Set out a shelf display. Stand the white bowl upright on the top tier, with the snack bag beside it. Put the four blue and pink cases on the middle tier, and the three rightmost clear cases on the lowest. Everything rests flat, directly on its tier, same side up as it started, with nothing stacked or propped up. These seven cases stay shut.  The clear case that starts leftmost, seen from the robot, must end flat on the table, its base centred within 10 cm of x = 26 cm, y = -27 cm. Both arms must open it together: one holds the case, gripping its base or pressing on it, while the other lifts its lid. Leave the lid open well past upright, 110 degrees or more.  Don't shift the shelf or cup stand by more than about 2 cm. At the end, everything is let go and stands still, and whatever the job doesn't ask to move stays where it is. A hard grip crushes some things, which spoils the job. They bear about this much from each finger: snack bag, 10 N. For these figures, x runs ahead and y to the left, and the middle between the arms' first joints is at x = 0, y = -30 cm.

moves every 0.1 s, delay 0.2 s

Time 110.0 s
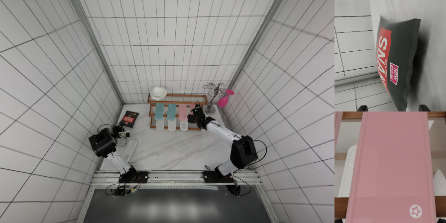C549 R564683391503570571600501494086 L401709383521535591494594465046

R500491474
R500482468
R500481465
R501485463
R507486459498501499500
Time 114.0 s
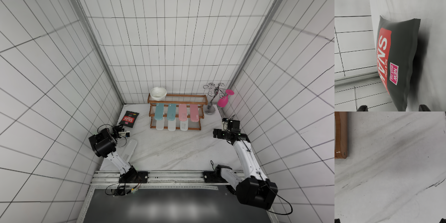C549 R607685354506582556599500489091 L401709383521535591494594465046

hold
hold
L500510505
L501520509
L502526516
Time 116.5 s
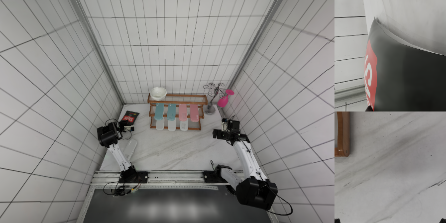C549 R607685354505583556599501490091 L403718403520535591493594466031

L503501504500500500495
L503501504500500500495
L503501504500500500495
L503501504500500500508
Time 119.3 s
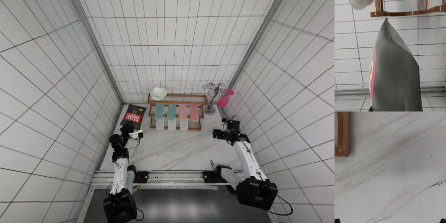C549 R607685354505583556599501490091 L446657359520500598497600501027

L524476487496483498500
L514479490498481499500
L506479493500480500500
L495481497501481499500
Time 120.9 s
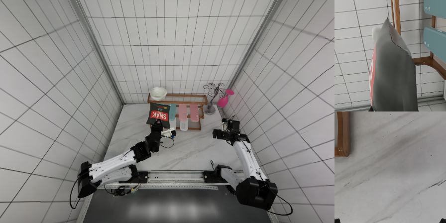C549 R607685354505583556599501490091 L493641354506508599491599493027

L517473502506494491500
L519474504505494491500
L530473505505495492500
L522476504504496492500
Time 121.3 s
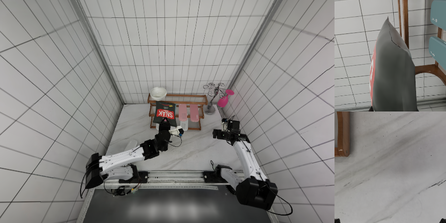C549 R607685354505583556599501490091 L504638355505506600492600495027

L521478504504496493500
L523477505504495493500
L530477506504495493500
L525480505504496494500
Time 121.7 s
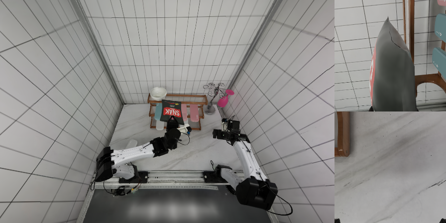C549 R607685354505583556599501490091 L515636357503504600493600496027

L518482504503496494500
L513481504503496494500
L513480503503497494500
L511483502503497495500
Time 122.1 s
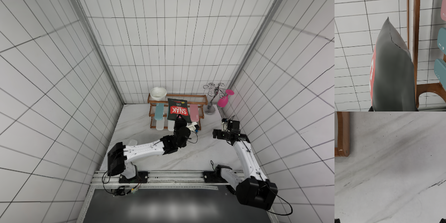C549 R607685354505583556599501490091 L526634359502503600494600497027

L508485502503497496500
L505485502503497496500
L504484502502498496500
L503484501502498496500
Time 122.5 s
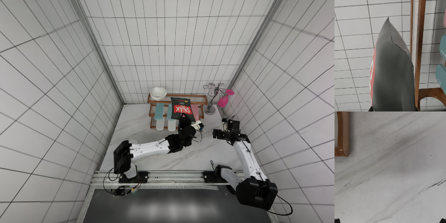C549 R607685354505583556599501490091 L531634360501503600495600498027

L503484501502498496500
L504487500502498497500
L502489501502498497500
L499489500502498497500
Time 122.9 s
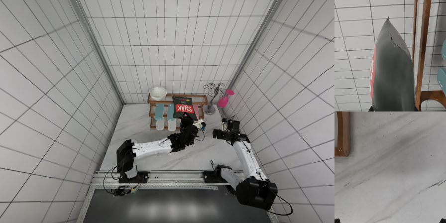C549 R607685354505583556599501490091 L533632360501502600497600498027

L496488500502498497500
L495486499502498496500
L495486499502498496500
L495486499502498496500
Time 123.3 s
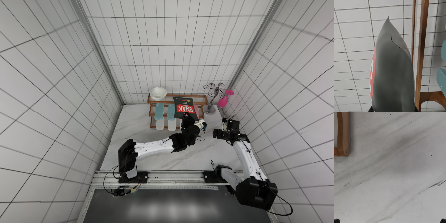C549 R607686354505583556599501490091 L534633361500502600496600498027

L495486500502499496500
L495486500502499496500
L496487500502499496500
L495487500502499496500
L496486500502499496500
L496487500502499496500
L495487500502499496500
L496487500502499496500
L493484514502498495500
L491482529502498494500
L492482533502498494500
L491487541502499495500
L495493542501501497500
L498495536501502497500
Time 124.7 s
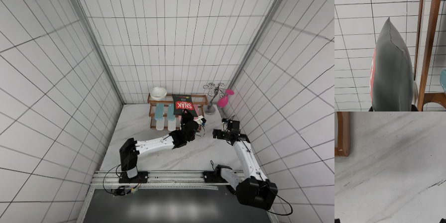C549 R607686354505583556599501490091 L532631369497501600498600499027

L499495538501502497500
L498494540501502497500
L498492536502502496500
L496493539501502496500
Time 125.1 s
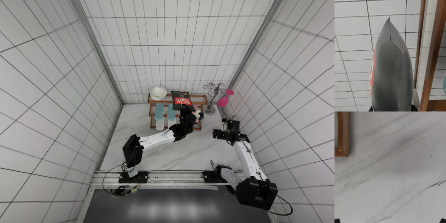C549 R607686354505583556599501490091 L532633381497502600498600498027

L497493540501503497500
L498491536502503496500
L496497535500502497500
L497503533498502497500
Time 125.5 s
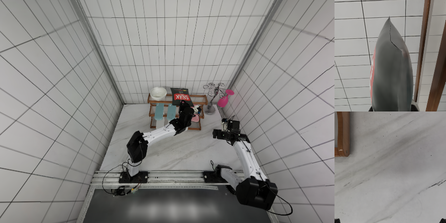C549 R607686354505583556599501490091 L531634394497503600498600497027

L499510527496502497500
L497516521494502497500
L497518512495502497500
L497515507497501497500
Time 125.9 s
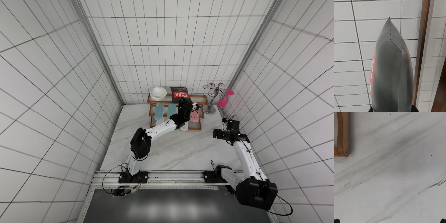C549 R607686354505583556599501490091 L531640402497508600498600492027

L497506505500501496500
L495503504500500497500
L495501504501500497518
L495499504501499497518
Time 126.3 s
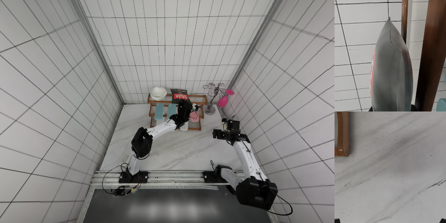C549 R607686354505583556599501490091 L532644403499511599499599489027

L495500504501499498510
L495501505
L496503504
L496504504501500499500
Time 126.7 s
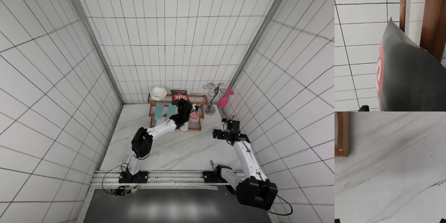C549 R607686354505583556599501490091 L532644403499511599500599489044

L496505492
L496505479500500500500
L496500467
L495489458
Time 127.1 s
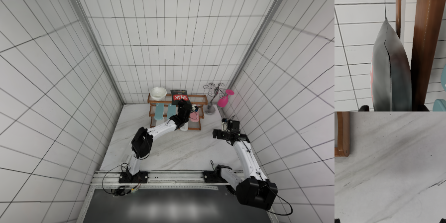C549 R607686354505583556599501490091 L532648402499512599498599488044

L494487453
L491482452502498498500
L486480458502497498500
L478481460501495495507
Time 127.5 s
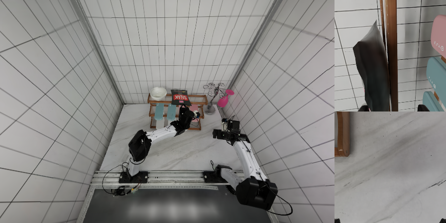C549 R607686354505583556599501490091 L535650388502514599496599487044

L470486461500493493507
L469491465499493492500
L463498471497492490505
L457505477495491487505
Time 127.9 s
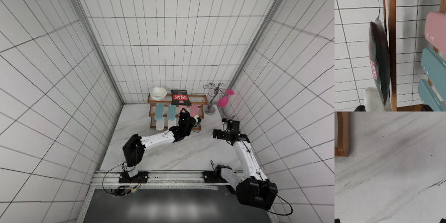C549 R607686354505583556599501490091 L531647376501514599499599486051

L451511479494490486500
L460507484496492488500
L461508485496492487500
L459510484495492486500
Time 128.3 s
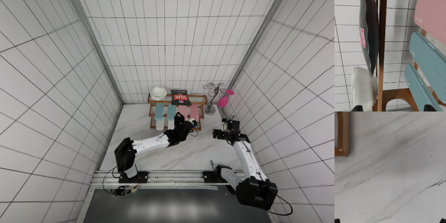C549 R607686354505583556599501490091 L521651369497520598511597480055

L453514481494491485500
L461508485495493488500
L462509485495493487507
L462514484494493487507
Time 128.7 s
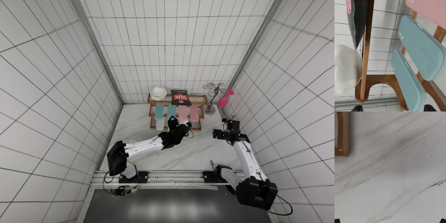C549 R607686354505583556599501490091 L512655364494526596523594476055

L455520481493493486500
L463514486494494488500
L462514486494494487505
L462516486493493486505
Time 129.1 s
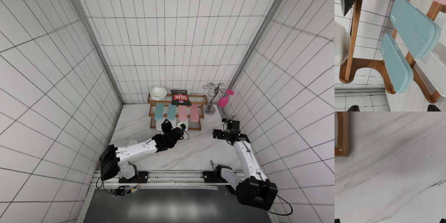C549 R607686354505583556599501490091 L502660359493533594535589472062

L456521482492493486500
L464516486494494489500
L464516485494494489500
L463519484493494488500
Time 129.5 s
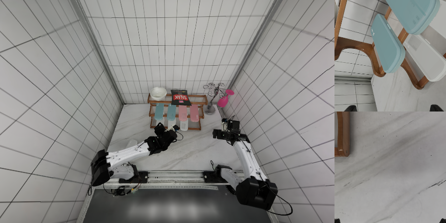C549 R607686354505583556599501490091 L492664354492539592548582469066

L457523482491493487500
L465517485493494489500
L467517485493494489507
L466521483492495489507
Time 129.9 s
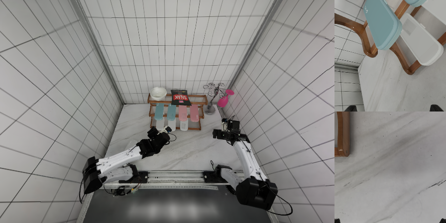C549 R607686354505583556599501490091 L482669350492546589560573467066

L458525480491494488500
L467519483493495490500
L469520483493496490505
L469523483492496489505
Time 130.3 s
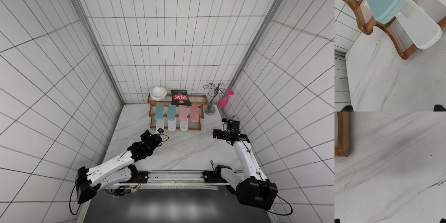C549 R607686354505583556599501490091 L471673345493552585570563467073

L461528480490495489500
L471520483492497491500
L475521482492498490500
L474525481491499490500
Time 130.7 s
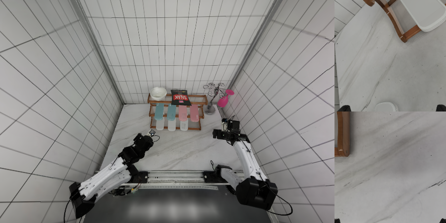C549 R607686354505583556599501490091 L460678341494557582580552470077

L466530478490498489500
L477523481491501492500
L484522481491505492507
L486525481491507490507
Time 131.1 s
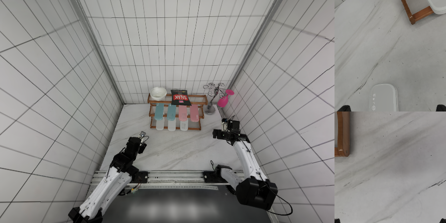C549 R607686354505583556599501490091 L447683336491562578589540479077

L477527478492504488500
L491521482494508490500
L500519484496514489505
L501519486496516487505
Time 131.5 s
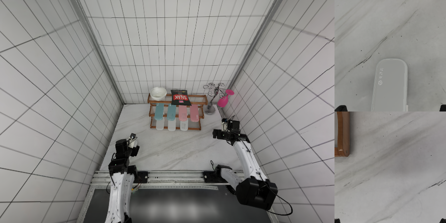C549 R607686354505583556599501490091 L434690330488570571595529488084

L488522484496510486500
L497516489499513489500
L503508494503515492500
L502503496505513495500
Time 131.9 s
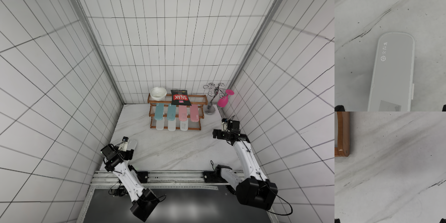C549 R607686354505583556599501490091 L427698324499578563598512487088

L497502495504508495500
L495500496503506496500
L497497498504506498500
L498496499504505499500
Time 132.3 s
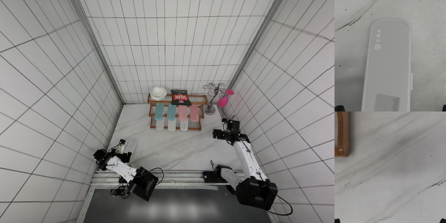C549 R607686354505583556599501490091 L424701322509578561598504481088

L499496499504503498500
L499496500504502498500
L499496500504502497500
L498496499504501497500
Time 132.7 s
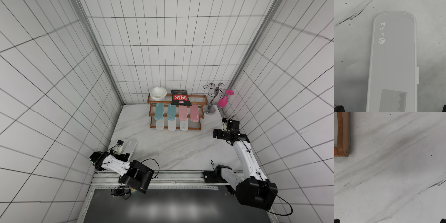C549 R607686354505583556599501490091 L422703320511579560598502479088

L499494500504501498500
L502493502504502499500
L505492503505502500500
L505492503505502500500
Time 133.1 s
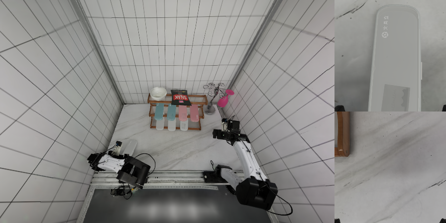C549 R607686354505583556599501490091 L420704319513579559598498480088

L505492503505502500500
L505492503505501500500
L505492503505501499500
L505492503505501499500
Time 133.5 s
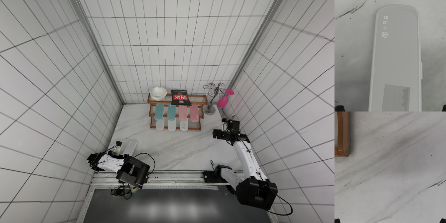C549 R607686354505583556599501490091 L420704319513579559598499479088

L505492503505501499500
L505492503504501499500
L505492503504501499500
L505493502504501499500
L505494502503501499500
L505495502503501499500
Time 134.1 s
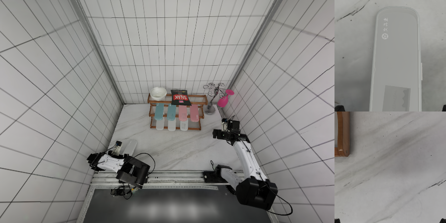C549 R607686354505583556599501490091 L420703320513579560598500479088

L505495502503500499500
L505495502503500499500
L505495502503500499500
L505495501503501499500
L505495501503501499500
